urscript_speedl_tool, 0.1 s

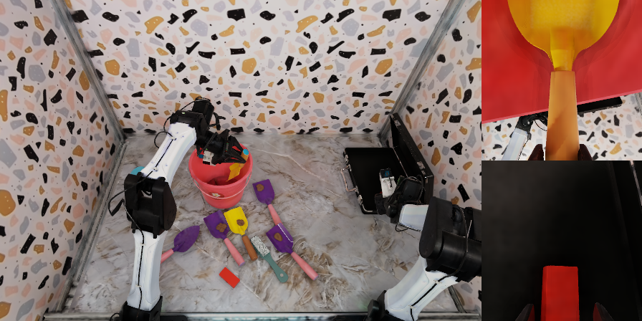R 529 835 536, 31 68 67, 93 -38 -5, 43. L 4 656 576, 80 60 2, 12 -18 98, 21. Camera 876, 0 76 65, 100 0 0

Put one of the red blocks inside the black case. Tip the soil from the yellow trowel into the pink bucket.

speedl(in_tool([0.006, 0.001, -0.004, -0.01, 0.03, -0.01]), a=5) # right
rq_move(133) # right
speedl(in_tool([-0.005, 0.001, -0.002, 0.00, 0.00, 0.00]), a=5) # left
rq_move(255) # left
